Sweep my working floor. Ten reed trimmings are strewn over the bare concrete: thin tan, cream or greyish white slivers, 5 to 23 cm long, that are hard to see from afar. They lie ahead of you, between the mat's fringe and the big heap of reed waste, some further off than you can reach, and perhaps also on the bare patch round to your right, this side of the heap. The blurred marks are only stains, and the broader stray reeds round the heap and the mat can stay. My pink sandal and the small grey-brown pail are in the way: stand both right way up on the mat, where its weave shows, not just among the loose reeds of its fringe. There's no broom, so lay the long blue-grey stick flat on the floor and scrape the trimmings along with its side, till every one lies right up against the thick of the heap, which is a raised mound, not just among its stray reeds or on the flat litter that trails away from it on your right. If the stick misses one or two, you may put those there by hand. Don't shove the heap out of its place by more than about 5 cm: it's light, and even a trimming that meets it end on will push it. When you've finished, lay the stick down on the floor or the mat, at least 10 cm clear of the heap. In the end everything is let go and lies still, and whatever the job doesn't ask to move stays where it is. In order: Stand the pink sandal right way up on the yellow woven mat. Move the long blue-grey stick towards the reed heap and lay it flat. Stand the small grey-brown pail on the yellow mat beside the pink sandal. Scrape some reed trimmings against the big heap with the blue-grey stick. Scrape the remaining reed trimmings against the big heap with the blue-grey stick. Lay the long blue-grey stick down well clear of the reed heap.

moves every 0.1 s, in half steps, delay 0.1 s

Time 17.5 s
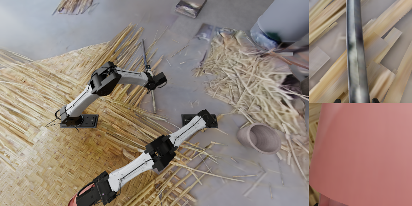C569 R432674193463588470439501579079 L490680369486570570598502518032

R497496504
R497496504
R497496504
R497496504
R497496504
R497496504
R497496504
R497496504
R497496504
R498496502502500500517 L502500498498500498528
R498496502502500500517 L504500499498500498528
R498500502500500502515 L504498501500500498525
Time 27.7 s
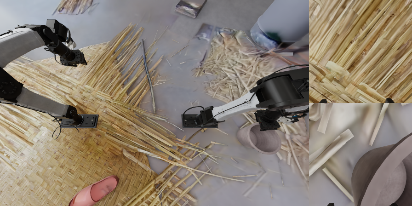C569 R659659275530591472483477404055 L387632363494597524598501520059

R497514504499496504500
R497510504
R500504502
hold
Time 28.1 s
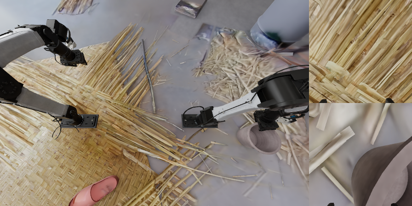C569 R659661275529592472485476404055 L387632363494597524598501520059

hold
hold
hold
R500500502502500502460
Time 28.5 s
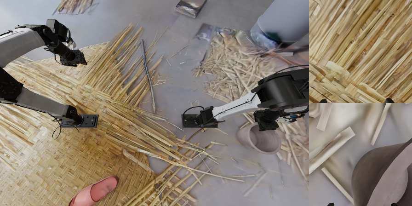C569 R659661275529592472485476404055 L387632363494597524598501520059

R500500502502500502460
R500500502502500502465
R499500504502500500484
R499500504502500500485
